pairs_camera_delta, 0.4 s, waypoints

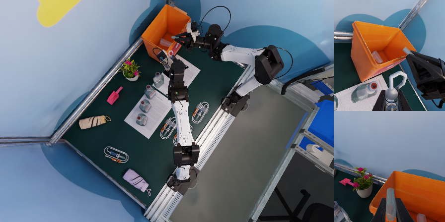R 54 -388 745, -98 -18 4, 18 -97 16, 11. L 28 -273 724, -10 -86 51, 77 -39 -50, 17. Camera 941, 0 -18 -98

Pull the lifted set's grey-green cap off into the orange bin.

R: position x=-44 y=-55 z=+8 rotation rx=-1.2 ry=+2.2 rz=-1.2 grip=-7 | L: position x=-2 y=-17 z=+11 rotation rx=+5.1 ry=-13.9 rz=+5.2 grip=-17
